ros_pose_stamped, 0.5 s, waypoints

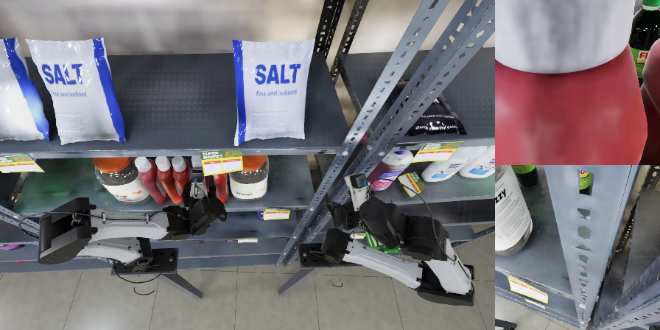R 108 -300 607, 77 30 -57, 35 -93 -2, 80. L 226 115 527, 97 0 -25, -1 -100 -3, 52. Camera -189 -9 1302, 52 -3 -86, -4 -100 2
right_pose: {position: {x: 0.1083, y: -0.2999, z: 0.6069}, orientation: {x: -0.871, y: -0.156, z: -0.457, w: 0.092}}
right_gripper: {position: 0.0802}
left_pose: {position: {x: 0.2256, y: 0.1150, z: 0.5272}, orientation: {x: -0.791, y: 0.014, z: -0.611, w: 0.009}}
left_gripper: {position: 0.0518}

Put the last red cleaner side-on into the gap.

right_pose: {position: {x: 0.1082, y: -0.3001, z: 0.6069}, orientation: {x: -0.871, y: -0.156, z: -0.458, w: 0.092}}
right_gripper: {position: 0.0798}
left_pose: {position: {x: 0.2095, y: 0.1172, z: 0.5275}, orientation: {x: -0.789, y: 0.001, z: -0.614, w: -0.009}}
left_gripper: {position: 0.0516}
